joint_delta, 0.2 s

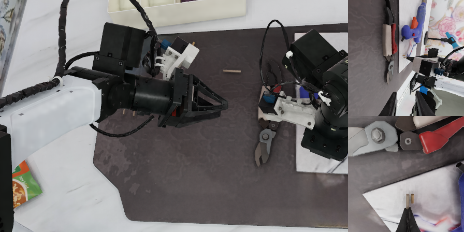R joints 38 104 67 -50 -1 -30, 259 -101 31, 3 4 -100, 93 -38 1, 3. L joints -15 98 50 -14 60 -33, 290 74 101, 0 -90 -44, 1 -44 90, 26. Camera 10 11 719, 39 20 -90, 7 -98 -18

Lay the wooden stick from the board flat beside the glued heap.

R498494484515498491497 L500500501499500501501
